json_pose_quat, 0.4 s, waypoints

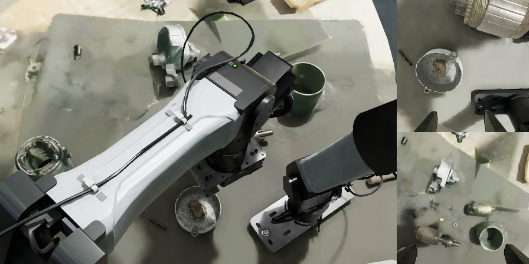R 273 -277 304, 45 -1 -89, 1 -100 2, 92. L 96 -105 125, -1 1 -100, -4 -100 0, 49. Camera -76 53 704, 40 -26 -88, -54 -84 1
{"right": {"position": [0.273, -0.277, 0.304], "rotation": [0.007, 0.973, 0.006, 0.230], "gripper": 0.092}, "left": {"position": [0.096, -0.105, 0.125], "rotation": [0.003, -1.000, 0.019, 0.004], "gripper": 0.049}}

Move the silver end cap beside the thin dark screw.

{"done": true}
